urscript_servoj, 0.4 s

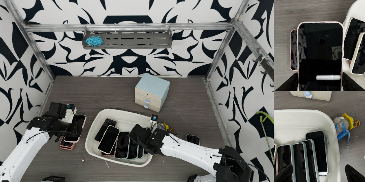R joints 56 81 55 -46 29 66, 234 -104 124, 54 -4 -84, -23 -97 -11, 89. L joints -7 68 55 -54 2 -2, 263 269 143, 35 -8 -93, -10 -99 5, 75. Camera -95 -42 910, 62 -1 -78, -1 -100 0
servoj([0.9700, 1.4143, 0.9669, -0.7971, 0.5023, 1.1565]) # right
rq_move(4) # right
servoj([-0.1307, 1.1945, 0.9521, -0.9478, 0.0407, -0.0298]) # left
rq_move(45) # left

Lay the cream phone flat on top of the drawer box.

servoj([1.0753, 1.5882, 1.1570, -0.8281, 0.5648, 1.3412]) # right
rq_move(0) # right
servoj([0.0231, 1.2435, 0.8363, -0.7252, 0.0681, 0.1777]) # left
rq_move(160) # left
